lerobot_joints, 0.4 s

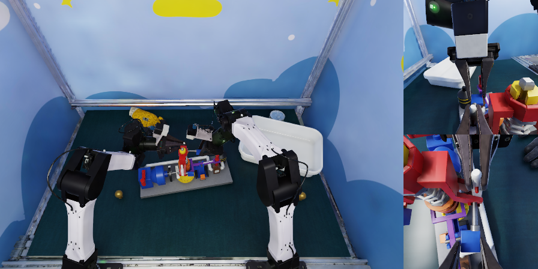R joints 20 119 106 -61 -34 -63, 401 -64 144, 2 60 -80, 100 -5 -1, 23. L joints -17 125 69 61 75 0, 410 11 174, -4 -100 1, -100 4 -9, 8. Camera -125 -58 883, 64 -1 -77, -1 -100 0
{"right_j1.pos": 19.9, "right_j2.pos": 119.1, "right_j3.pos": 105.9, "right_j4.pos": -61.4, "right_j5.pos": -34.2, "right_j6.pos": -63.2, "right_grip.pos": 24, "left_j1.pos": -16.7, "left_j2.pos": 125.0, "left_j3.pos": 69.4, "left_j4.pos": 60.7, "left_j5.pos": 75.0, "left_j6.pos": -0.3, "left_grip.pos": 8}

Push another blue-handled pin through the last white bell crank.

{"right_j1.pos": 20.4, "right_j2.pos": 118.4, "right_j3.pos": 104.8, "right_j4.pos": -59.6, "right_j5.pos": -33.1, "right_j6.pos": -62.4, "right_grip.pos": 0, "left_j1.pos": -16.7, "left_j2.pos": 125.0, "left_j3.pos": 69.4, "left_j4.pos": 60.5, "left_j5.pos": 75.0, "left_j6.pos": -0.3, "left_grip.pos": 2}
